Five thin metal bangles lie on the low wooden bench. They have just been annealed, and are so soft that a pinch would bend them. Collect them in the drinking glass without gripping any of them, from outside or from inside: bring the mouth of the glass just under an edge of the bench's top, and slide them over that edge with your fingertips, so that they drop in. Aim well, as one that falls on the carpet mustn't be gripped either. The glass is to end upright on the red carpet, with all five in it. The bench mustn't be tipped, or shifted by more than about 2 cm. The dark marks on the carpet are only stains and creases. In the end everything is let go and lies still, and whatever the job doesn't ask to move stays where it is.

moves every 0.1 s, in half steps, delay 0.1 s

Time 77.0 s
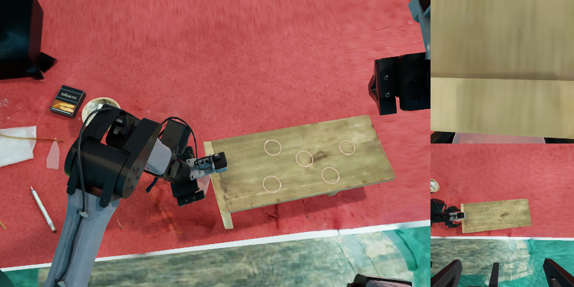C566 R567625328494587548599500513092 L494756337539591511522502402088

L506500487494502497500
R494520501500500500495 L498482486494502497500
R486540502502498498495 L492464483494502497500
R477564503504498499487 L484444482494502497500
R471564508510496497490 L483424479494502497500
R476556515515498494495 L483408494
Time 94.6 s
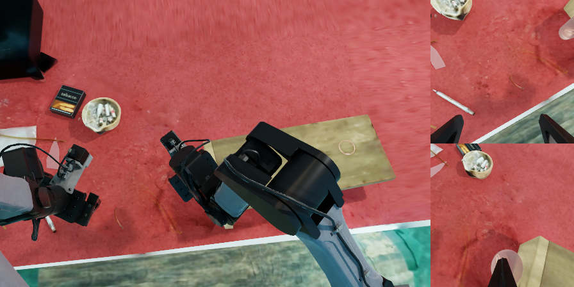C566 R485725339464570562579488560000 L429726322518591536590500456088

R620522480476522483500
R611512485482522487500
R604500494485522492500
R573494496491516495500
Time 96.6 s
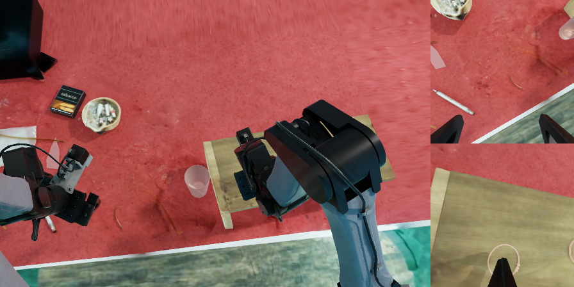C566 R525736337493584554593486534000 L429726322518591536590500456088

R505504497
R505504497
R507506495
R507506495
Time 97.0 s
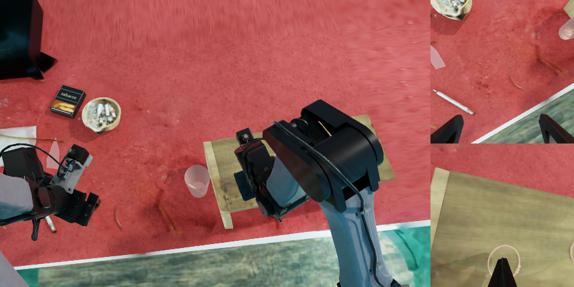C566 R525736338493583555593486534000 L429726322518591536590500456088

R507506495
R507506493
R507506495
R507506493
R507506493
R507506495
R507506493
R507506493
R507514493
R507522493
R507528491
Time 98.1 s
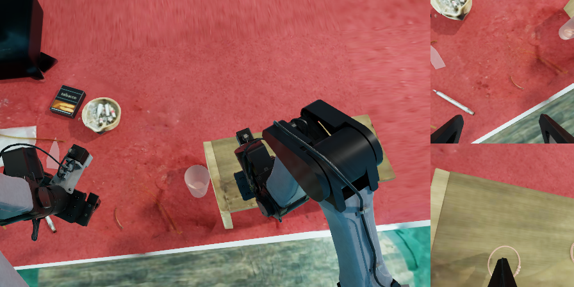C566 R525737338493583555593486534000 L429726322518591536590500456088

R507528495
R505522497
R505520497
R498514500
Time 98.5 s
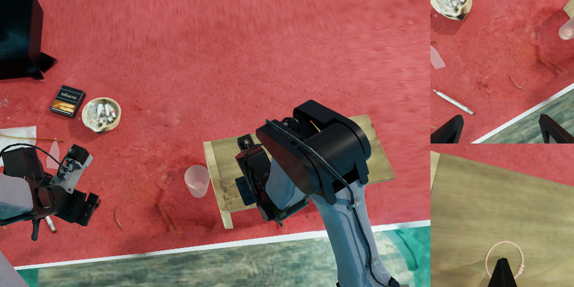C566 R526741336494584554593485534000 L429726322518591536590500456088

R496516497
R480514501500492502500
R461512507503488505500
R438510510507482507500
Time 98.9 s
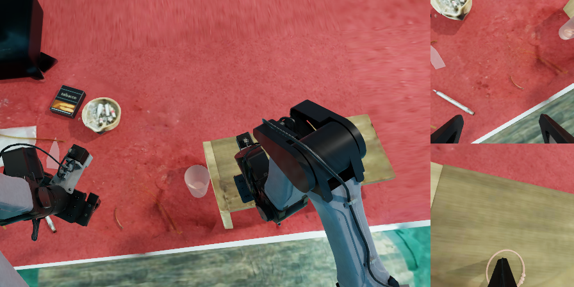C566 R524741339492581558593485533000 L429726322518591536590500456088

R424510510509478507500
R417510501507476507500
R418512491505476507500
R422514479501474504500
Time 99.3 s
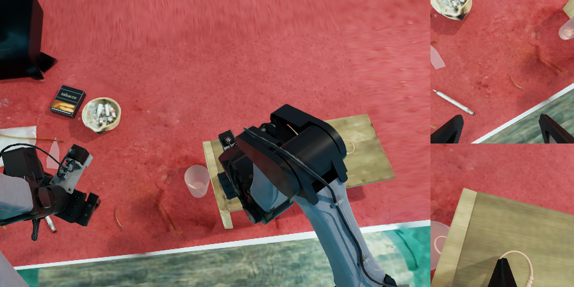C566 R513740342484576564591486539000 L429726322518591536590500456088

R427516474497474504500
R428518468495474503500
R428520466494474501500
R428522464494474501500
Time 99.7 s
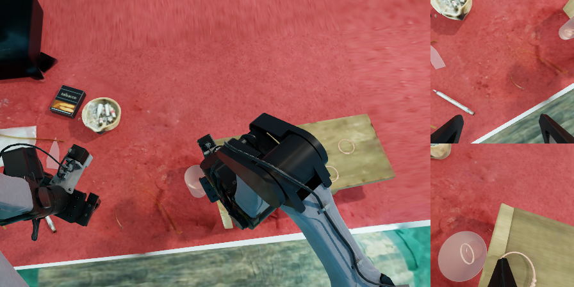C566 R502739342477572565588486546000 L429726322518591536590500456088

R428520466494474501500
R436508469494474499500
R439496474494476497500
R460462480493482495500
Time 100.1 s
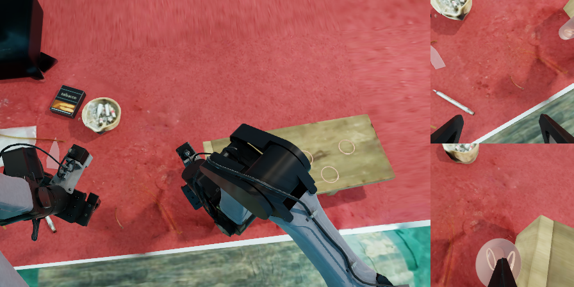C566 R489740338468570564582487555000 L429726322518591536590500456088

R477428489491486493500
R516408502489498494500
R549402511488506496500
R587452502483512492500
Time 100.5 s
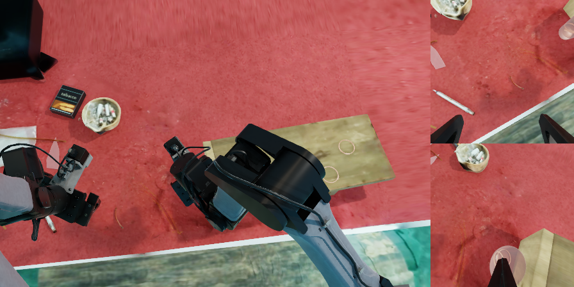C566 R485729339466570563581487557000 L429726322518591536590500456088

R612500495480518487500
R611526489477518489500
R577520484483512492500
R570506493486514498500
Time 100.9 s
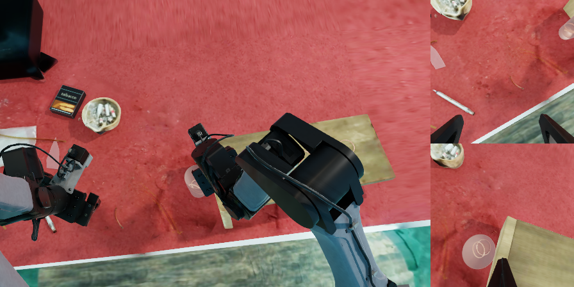C566 R500727341477575562586486548000 L429726322518591536590500456088

R573498500490516501500
R587498502490520501500
R568494503492514501500
R564492505492514503500
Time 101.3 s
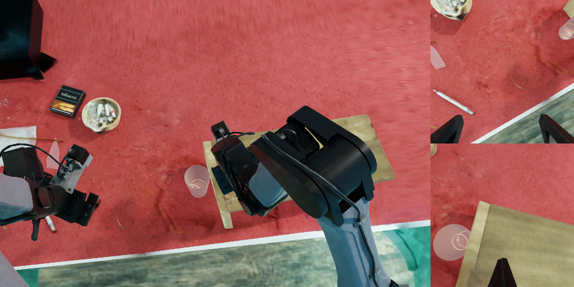C566 R513729342486578561591486539000 L429726322518591536590500456088

R568492505492516503500
R580494503492518503500
R565496499492514503500
R563496498492512503500
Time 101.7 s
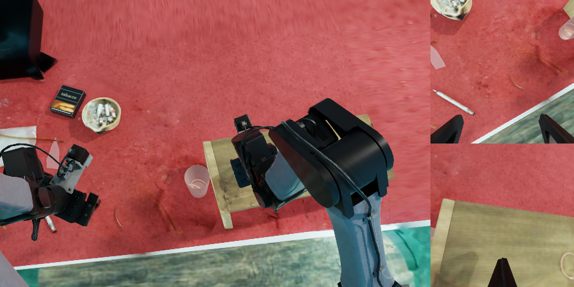C566 R525730345494579560595485529000 L429726322518591536590500456088

R564496501492514503500
R576498502490516503500
R563496498492512503500
R561498494490510503500
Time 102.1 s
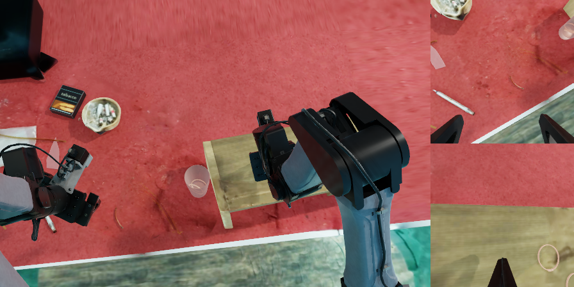C566 R536731347501580560597486517000 L429726322518591536590500456088

R564502493488510500500
R572502494488512500500
R562502492488510500500
R545512492490506501500
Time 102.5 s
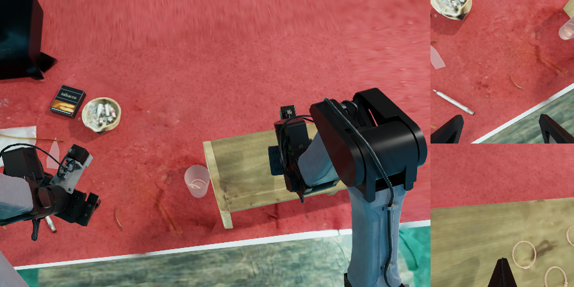C566 R548731349508581558599486506000 L429726322518591536590500456088

R533518492490502503500
R527524494490500503500
R527530494490500503500
R519526495492498503500
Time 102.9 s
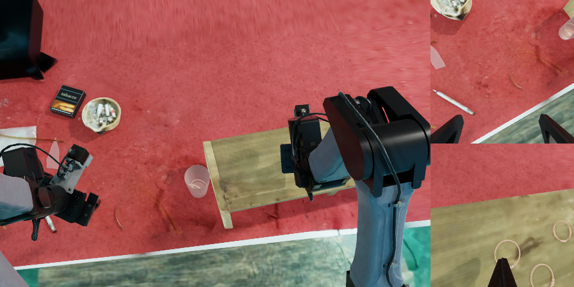C566 R554733349512582555599485501000 L429726322518591536590500456088

R506522497494494503500
R498520502495492503500
R493520505497492504500
R493520505499492504500
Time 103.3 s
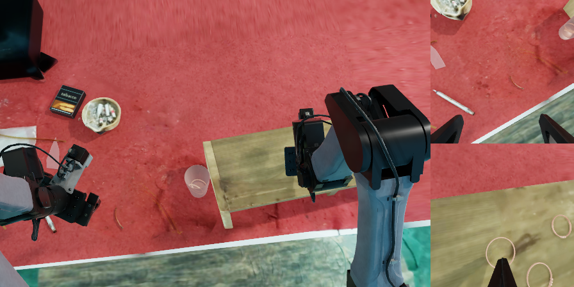C566 R557737348514584552599484500000 L429726322518591536590500456088

R494520503499492504500
R494516503499492504500
R493510505499494504500
R493504507501494504500
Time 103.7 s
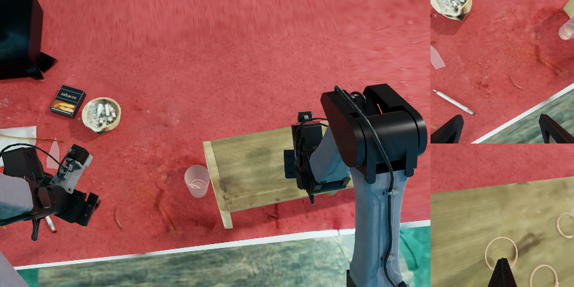C566 R557739347514584552599484500000 L429726322518591536590500456089

R493502507501494504500
R495504503499494504500
R496504501497494504500
R496504501497494504500
